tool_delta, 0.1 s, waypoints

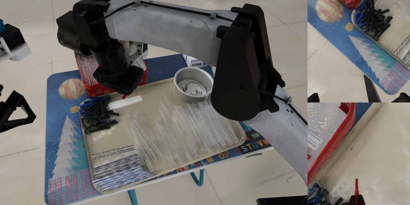R -55 424 378, 15 96 22, 87 -2 -49, 4. L -246 315 240, 21 91 35, 85 1 -52, 94. Camera 491, 3 78 63, 100 -4 0

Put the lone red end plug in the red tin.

R528491450512511482496 L500500500500499500501
